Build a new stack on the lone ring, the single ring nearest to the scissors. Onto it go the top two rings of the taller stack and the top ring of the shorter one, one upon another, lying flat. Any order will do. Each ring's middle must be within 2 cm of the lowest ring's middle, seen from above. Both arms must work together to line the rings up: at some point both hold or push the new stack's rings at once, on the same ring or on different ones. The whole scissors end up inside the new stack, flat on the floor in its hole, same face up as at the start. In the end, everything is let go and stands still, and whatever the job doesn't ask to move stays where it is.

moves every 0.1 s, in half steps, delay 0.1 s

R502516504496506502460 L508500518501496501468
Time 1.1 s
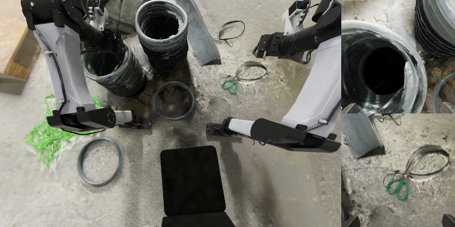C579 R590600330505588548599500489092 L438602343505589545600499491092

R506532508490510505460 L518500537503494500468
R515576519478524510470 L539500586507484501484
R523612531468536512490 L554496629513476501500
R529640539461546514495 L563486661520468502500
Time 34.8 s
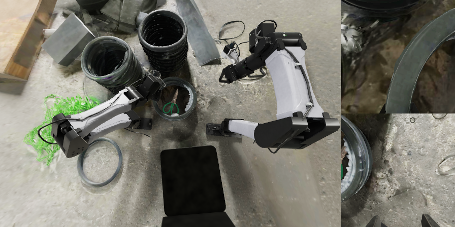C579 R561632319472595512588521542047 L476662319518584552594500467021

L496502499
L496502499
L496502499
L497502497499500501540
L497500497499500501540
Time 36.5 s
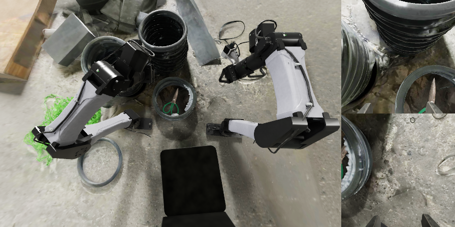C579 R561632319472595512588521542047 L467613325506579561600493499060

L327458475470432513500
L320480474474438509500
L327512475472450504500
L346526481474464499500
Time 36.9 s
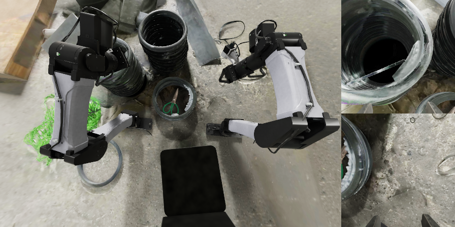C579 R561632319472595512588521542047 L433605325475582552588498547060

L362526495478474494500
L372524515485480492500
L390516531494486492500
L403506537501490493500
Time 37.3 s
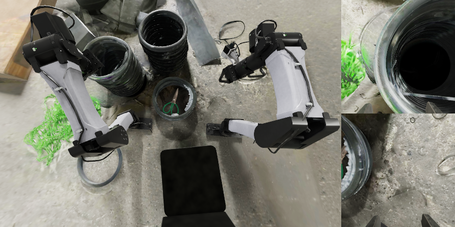C579 R561632319472595512588521542047 L407610322464588532571504570060

L435496534507498495500
L458490529508500497500
L483492525508506497500
L496494520507508495500
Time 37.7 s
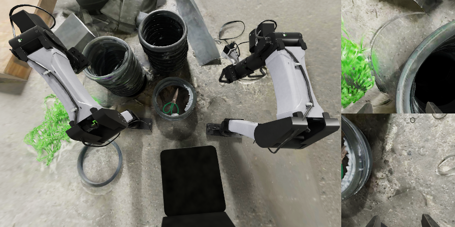C579 R561632319472595512588521542047 L397611324462587530566504575060

L502496518505510494500
L504496517504510496500
L505496515504510496500
L505496515504508496500
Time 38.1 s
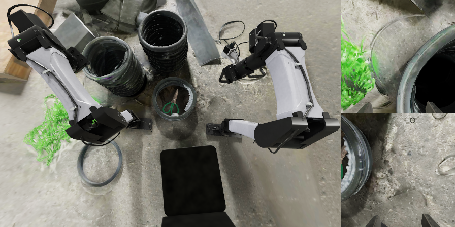C579 R561632319472595512588521542047 L397610325462587531567503574060

L504498514504506496500
L503500508501504496500
L503500505
hold
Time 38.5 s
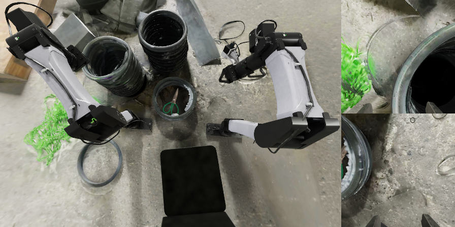C579 R561632319472595512588521542047 L397610326464587533569501572060

hold
L503502497
L503502497
L501502496
L503502497
L503502497
L503502497
L501502496
L501526496
L501550496499502499500
L501574496
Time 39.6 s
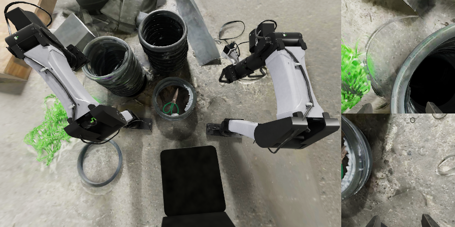C579 R561632319472595512588521542047 L397613326465588532569501572060

L500576500
L495550506509502505500
L494530510512502508500
L492510512512502508500
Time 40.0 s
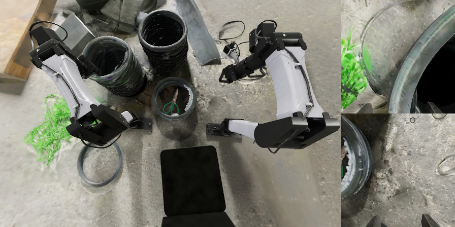C579 R561632319472595512588521542047 L398624325467590530570502572060

L494502510510502506500
L495500509507502504500
L498502506506500502500
L499504501
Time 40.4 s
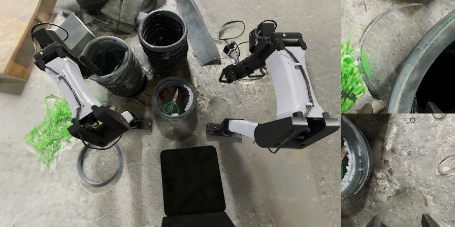C579 R561632319472595512588521542047 L398624326466588532570501572060

L499504501
hold
hold
L499500501501500501460
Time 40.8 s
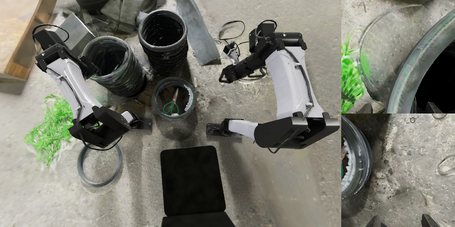C579 R561632319472595512588521542047 L398624326465588533570501572060

L499502499500500500460
L499504499500500500460
L498504496499498501476
L498504496499498501476
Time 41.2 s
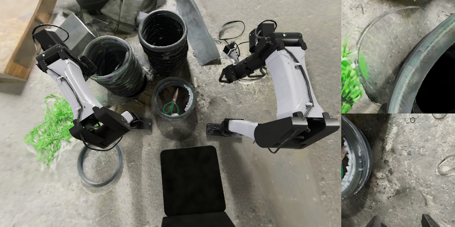C579 R561632319472595512588521542047 L398624327466587535571499571025

L498504496497498500476
L498494496
L498482496
L498456496
L498428496
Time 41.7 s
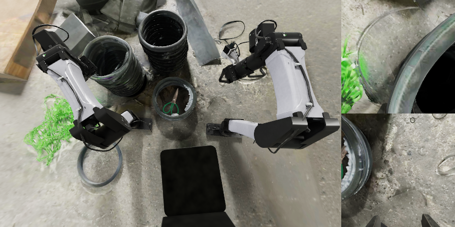C579 R561632319472595512588521542047 L398624326466588534571500571025

L497418500
L500420506
L503446505
L504468504
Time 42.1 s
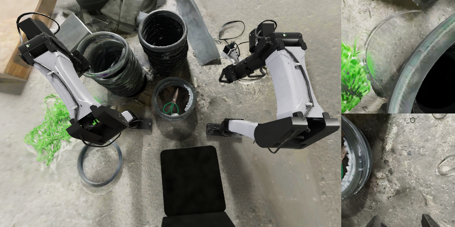C579 R561632319472595512588521542047 L397615325465588532570502572025

L502478507
L499476510
L499472513509500502490
L498472514509500502490
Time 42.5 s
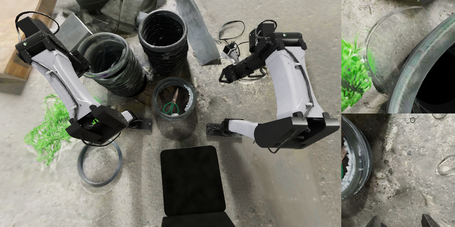C579 R561632319472595512588521542047 L398615324466589530570503571025

L497474513509500502490
L499482510507500501490
L502492507
L503498505
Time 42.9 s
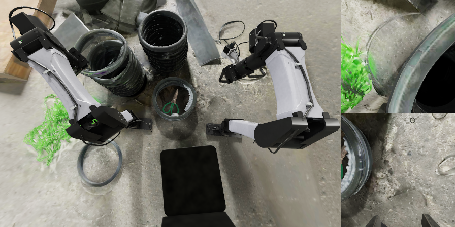C579 R561632319472595512588521542047 L397612325464588532570502571025

L503500505
L503498505
L503498505
L503498505
L503500503
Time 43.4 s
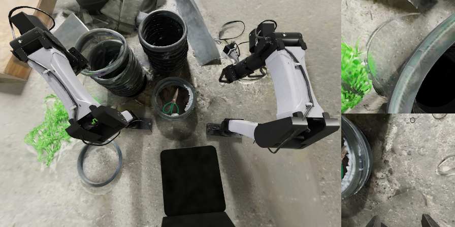C579 R561632319472595512588521542047 L397612326464588532569502572025

hold
hold
hold
hold
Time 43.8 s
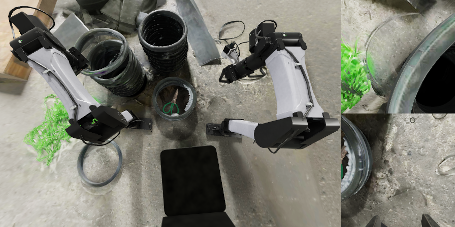C579 R561632319472595512588521542047 L397612326465588533570501572025

hold
R500500500500500500519 L521500497500510500490
R500500500500500500519 L542500498500518500490
R500500500500500500510 L596502489499540501490
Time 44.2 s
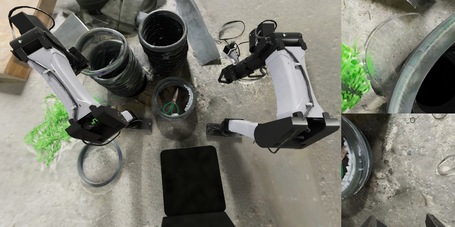C579 R561632319472595512588521542065 L398612326466588534571501571025

L643504477499560501490
L678510465496576499490
L684516455493578499490
L680524457490578499490
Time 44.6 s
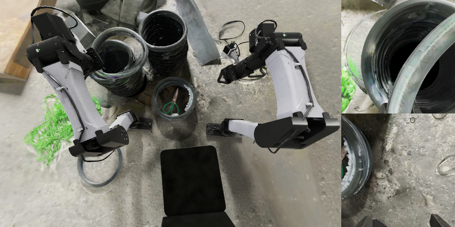C579 R561632319472595512588521542065 L424608326479585549592499539025

L673532456486574501490
L659532457486566504490
L646528462489558509490
L631542470494552510490
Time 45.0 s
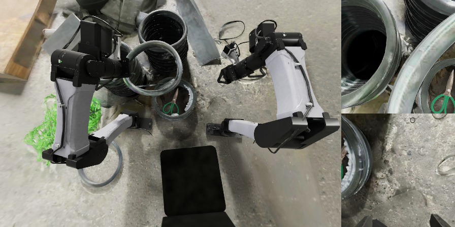C579 R561632319472595512588521542065 L459610320510586550599496487025

L621556479496546510490
L572608497501524511490
L534644516506504508490
L505652531512492505490
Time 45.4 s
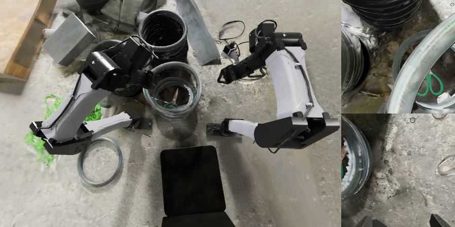C579 R561632319472595512588521542065 L475626313516591538593499463025

L497632543517492499490
L507592546522494493490
L511570545524496492490
R483504501501500496500 L512546538522498493490
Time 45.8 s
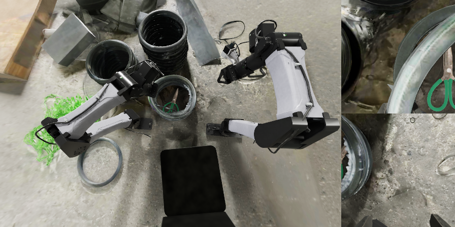C579 R561632319472595512588521542065 L473648315513591538594500466025

R465508501501500493500 L506534532519498493490
R421520502502498486500 L503524527517498496490
R388530505503500479500 L499522523515498498490
R364542508505502473500 L496520520513498501490
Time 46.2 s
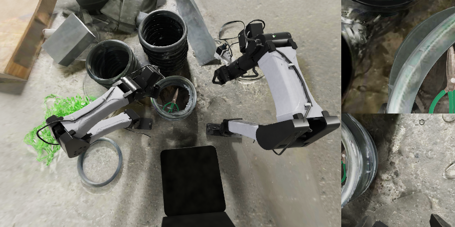C579 R549632318475596511586517549065 L475653317516590541594499466025

R361548515507510468500 L493520517511498502490
R391578526505518470500 L492516515511498502490
R418594535510520477500 L492514515511498502490
R461596538513522485500 L491512513510498504490
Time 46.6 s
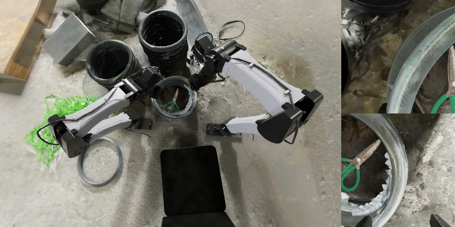C579 R526642317488599509585506552065 L475655317517589542594498466025

R489604530511518491500 L491510513510498504490
R500594521508512494500 L489510512510498504490
R500580518508506497500 L489508512509498505490
R497556519508504497500 L488508511509498505490
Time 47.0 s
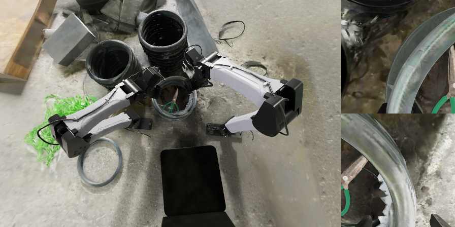C579 R526656318491599511588502547065 L476655317517589542594498466025

R498544517508502497500 L488506511509498505490
R499532513504502496500 L488506511509498505490
R503526508502502494500 L488506511509498505490
R506524505501502493500 L488504508506498505490
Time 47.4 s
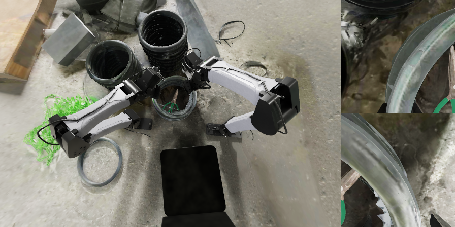C579 R525658320490599514588503547065 L476656318518588544594498466025

R507522501501502493500 L489502506503498505490
R507522501501502493500 L490502502
R508522500500502492500 L492502500
R508518500498502493500 L492502500
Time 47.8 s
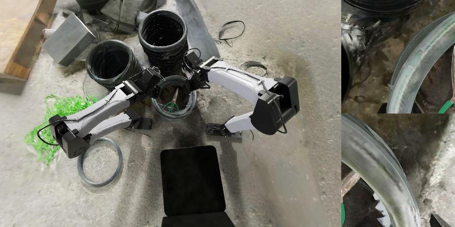C579 R525660321491599514589501546065 L475656319517587546594500466025

R504512498 L493502499
R503504500 L493504499
L496504496
L496504496
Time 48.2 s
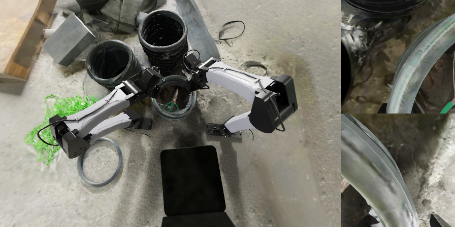C579 R526661321493599514589500545065 L475656319516587546594500466025

L497504497
L496504496
L497504497
L497504497
L497504497
L497504497
R499502499500500500460 L497504497
R499502499500498500460 L497506497
R500502500500500500460 L497504497
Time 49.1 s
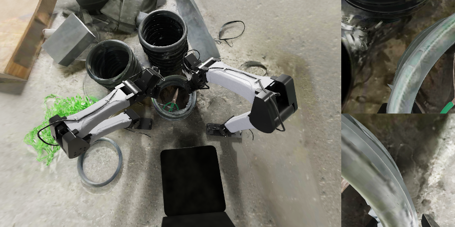C579 R526661321493599514589500545027 L475656319516587546594500466025

R500502500500500500473 L497504497
R504502498500498497480 L496504496
R504502498500498497480 L497504497
R504502498500498497480 L497504497
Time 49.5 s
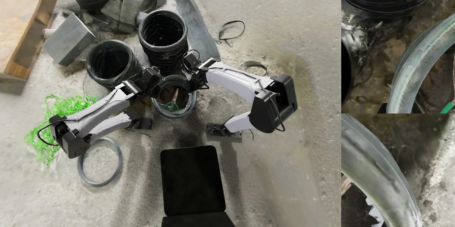C579 R525661321492599514589500545020 L475656319516587546594500467025

R504502498 L497504497
R504502498 L497504497
R504502498 L497504497
R504502498 L497504497
R504502498 L497504497
R504502498 L497504497
R503502500 L497504497
L497504497
L497504497
L497504497
L497504497
L497504497
L497504497
L497504497
L497502497
L497502497
R503500500500498500540 L497502497500500500537
R503500500500498500540 L497502497500500500537
R500498500500500500531 L500498497500500500529
R492492500499506507500 L513488503504502496500
R489470501498508509500 L516464506505504494500
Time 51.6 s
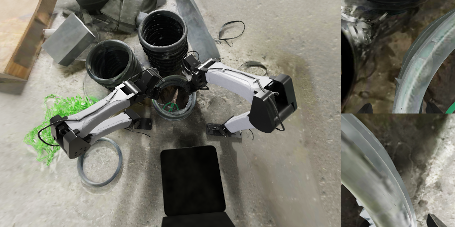C579 R527662321496599515587496548059 L472658318513589544595502468061

R489448501498508509500 L515444508505502494500
R489394501498506509500 L515388508505502494500
R487344502499506510500 L515344508505502494500
R490330496499508510500 L510336504504502496500
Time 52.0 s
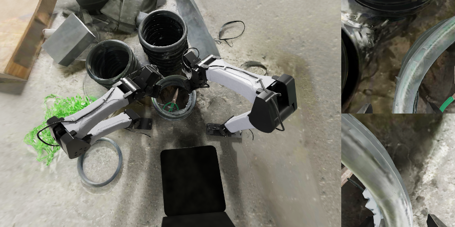C579 R525653323496599516587496549059 L474645320515587547595501469061

R502338483498506509500 L501362493
R512382468492506503500 L491416484492504506500
R513416464490506502500 L489448482491504508500
R511450467490506502500 L492474485493504505500
